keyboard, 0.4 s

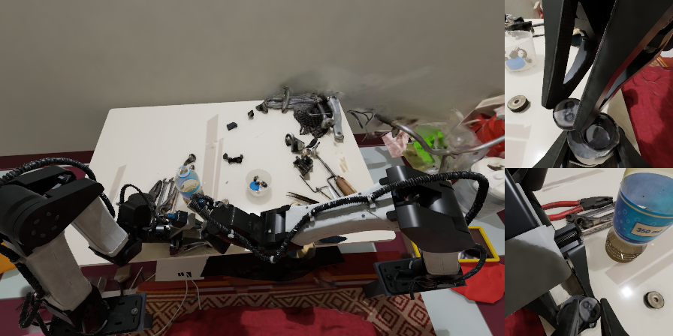R -118 620 241, -68 61 40, 50 -1 86, 20. L -128 666 228, 95 29 6, 7 -1 -100, 39. Camera 691, 0 83 56, 100 0 0

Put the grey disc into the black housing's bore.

R> f1 x6 L> x5
